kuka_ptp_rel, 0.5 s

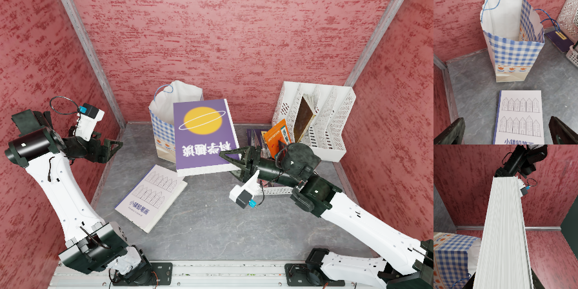R joints 47 67 66 3 -27 -91, 206 33 420, 27 96 3, -5 -1 100, 36. L joints 38 84 110 -84 48 50, 301 390 378, 74 -35 -58, -42 -91 1, 85. Camera -132 62 885, 64 -1 -77, 0 -100 2

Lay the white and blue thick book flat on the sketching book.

R: PTP_REL {A1 8.66, A2 7.58, A3 -5.71, A4 12.40, A5 10.68, A6 -0.74}
R: GRIP(0.0)
L: PTP_REL {A1 0.03, A2 -0.08, A3 -0.11, A4 0.05, A5 -0.22, A6 -0.08}
L: GRIP(84.5)
